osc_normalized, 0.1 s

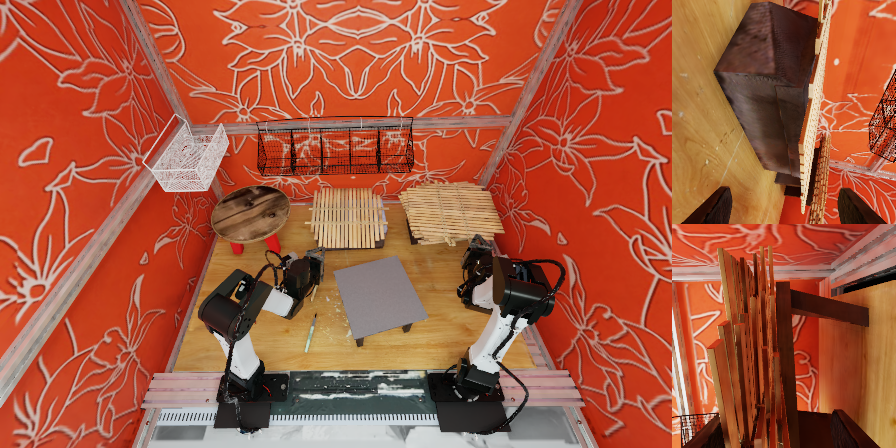R 428 -434 118, 96 -28 -8, -7 4 -100, 62. L 392 113 101, 89 -35 -28, 26 -10 96, 68. Camera -159 35 909, 66 2 -75, 0 -100 -3

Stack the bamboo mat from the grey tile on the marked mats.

[0.017, 0.000, 0.047, -0.005, -0.025, 0.001, -0.48, 0.000, 0.000, 0.000, 0.000, 0.000, 0.000, -0.46]
